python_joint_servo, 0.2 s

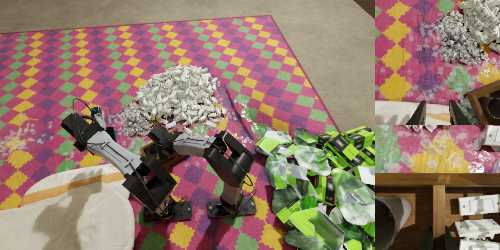R joints 49 97 56 -24 10 19, 269 134 44, 40 21 -89, 46 -89 0, 12. L joints 49 83 73 -51 24 35, 278 355 199, 60 8 -80, 14 -99 0, 30. Camera -151 40 884, 55 -2 -84, -7 -100 -3
right.servo_j([0.852, 1.695, 0.979, -0.419, 0.167, 0.336])
right.gripper.move(0.012)
left.servo_j([0.858, 1.442, 1.281, -0.897, 0.411, 0.612])
left.gripper.move(0.030)

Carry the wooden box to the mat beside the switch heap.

right.servo_j([0.846, 1.637, 1.056, -0.522, 0.170, 0.327])
right.gripper.move(0.000)
left.gripper.move(0.031)
